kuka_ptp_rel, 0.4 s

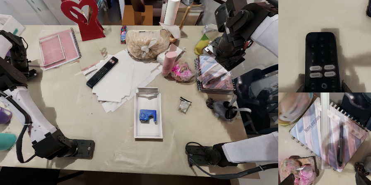R joints 9 101 89 -66 26 61, 378 -325 181, 27 -39 -88, -82 -58 1, 80. L joints 36 153 134 -71 -40 -82, 346 692 27, -38 54 -75, 86 50 -8, 45. Camera 57 -10 580, 37 4 -93, 5 -100 -2

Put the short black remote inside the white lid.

R: GRIP(80.0)
L: PTP_REL {A1 -3.22, A2 -10.15, A3 -10.92, A4 12.42, A5 2.12, A6 16.67}
L: GRIP(34.4)
